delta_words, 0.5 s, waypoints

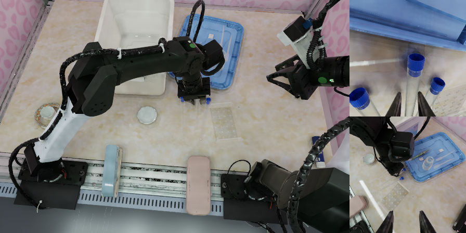R 240 435 307, -52 71 47, 68 2 73, 36. L 81 686 366, 22 97 -9, 97 -22 -2, 23. Camera 704, 0 91 41, 100 0 0

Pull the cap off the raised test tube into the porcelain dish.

R right 0 L right 2 near 2 tipaway 0 close 1
